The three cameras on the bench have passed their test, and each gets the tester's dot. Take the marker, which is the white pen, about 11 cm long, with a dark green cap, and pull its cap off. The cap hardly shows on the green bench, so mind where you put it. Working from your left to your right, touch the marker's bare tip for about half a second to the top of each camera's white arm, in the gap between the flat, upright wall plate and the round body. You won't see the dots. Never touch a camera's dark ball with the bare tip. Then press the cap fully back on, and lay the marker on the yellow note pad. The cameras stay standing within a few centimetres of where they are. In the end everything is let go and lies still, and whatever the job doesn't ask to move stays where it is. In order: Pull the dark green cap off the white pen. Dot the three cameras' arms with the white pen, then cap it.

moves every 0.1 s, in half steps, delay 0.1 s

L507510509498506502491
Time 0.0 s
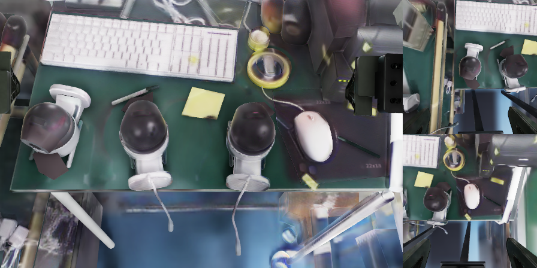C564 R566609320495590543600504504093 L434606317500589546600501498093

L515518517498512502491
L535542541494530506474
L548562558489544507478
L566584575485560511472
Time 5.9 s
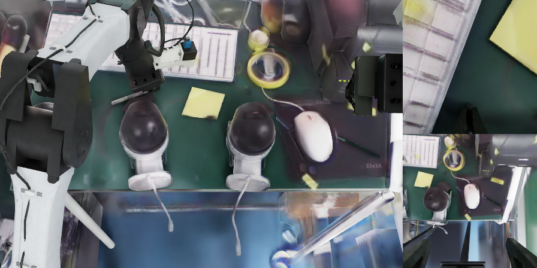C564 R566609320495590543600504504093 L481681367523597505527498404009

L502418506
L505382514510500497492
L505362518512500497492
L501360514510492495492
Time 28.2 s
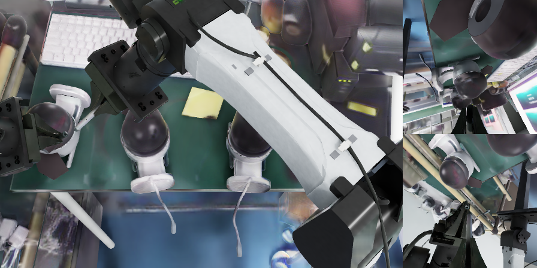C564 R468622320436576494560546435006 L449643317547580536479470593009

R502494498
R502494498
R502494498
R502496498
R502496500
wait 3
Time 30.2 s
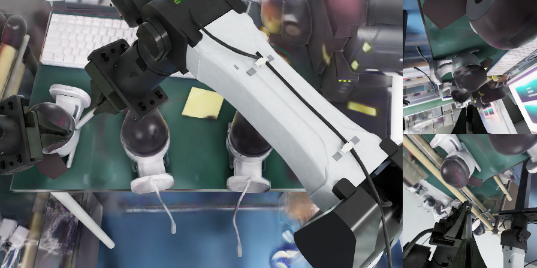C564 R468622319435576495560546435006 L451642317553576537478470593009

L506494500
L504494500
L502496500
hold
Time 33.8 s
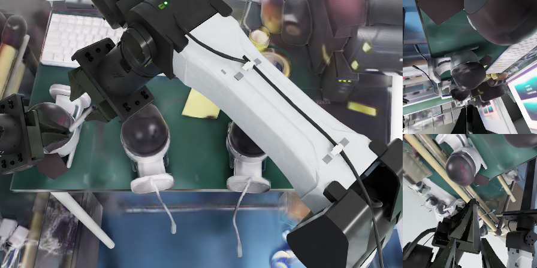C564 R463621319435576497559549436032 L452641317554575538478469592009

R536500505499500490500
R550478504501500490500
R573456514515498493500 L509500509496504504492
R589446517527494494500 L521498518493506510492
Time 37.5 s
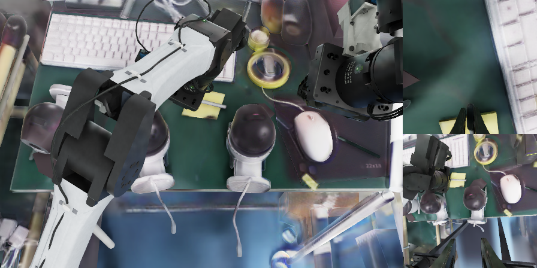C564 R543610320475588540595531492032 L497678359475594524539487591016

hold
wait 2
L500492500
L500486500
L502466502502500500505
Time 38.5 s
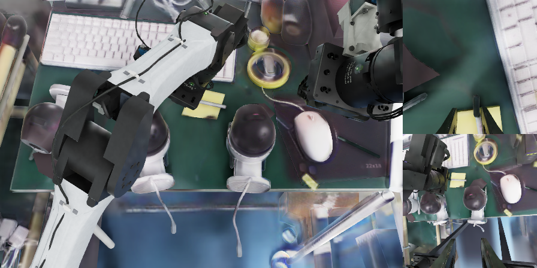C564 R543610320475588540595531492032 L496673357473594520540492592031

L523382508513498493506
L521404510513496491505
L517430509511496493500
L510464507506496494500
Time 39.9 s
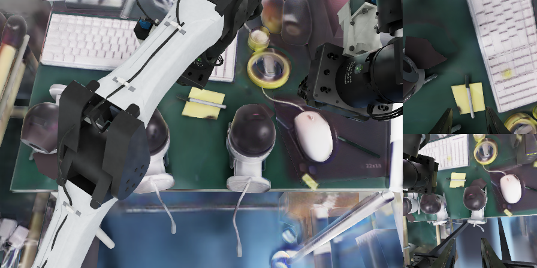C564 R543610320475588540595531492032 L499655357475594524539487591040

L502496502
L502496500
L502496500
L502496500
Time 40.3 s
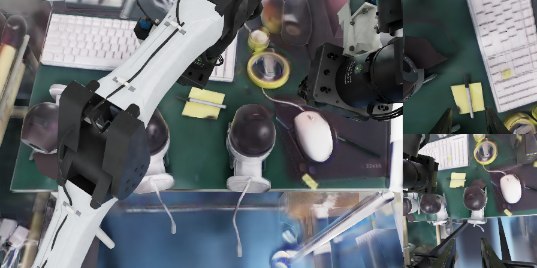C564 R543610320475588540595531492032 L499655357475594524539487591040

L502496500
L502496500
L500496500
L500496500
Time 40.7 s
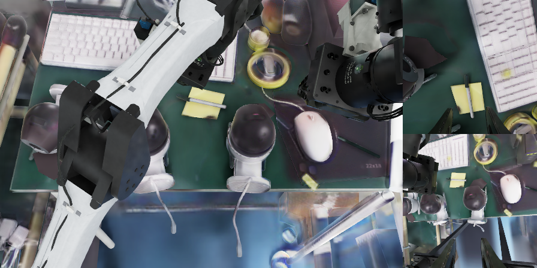C564 R543610320475588540595531492032 L499655357475594524539487591040

hold
hold
hold
hold
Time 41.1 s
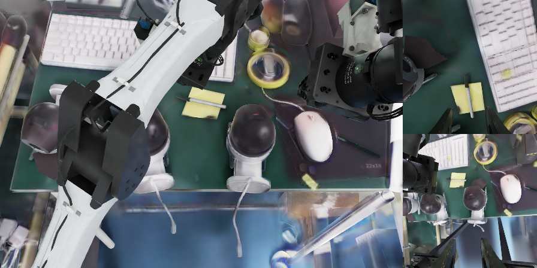C564 R543610320475588540595531492032 L499655357475594524539487591040

hold
hold
hold
hold
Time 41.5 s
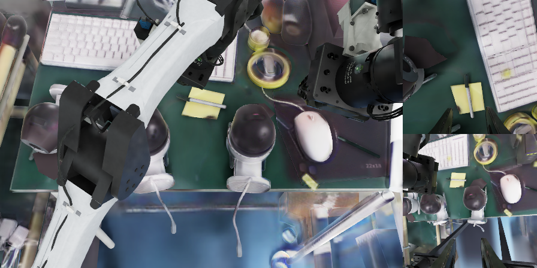C564 R543610320475588540595531492032 L499655357475594524539487591040

done
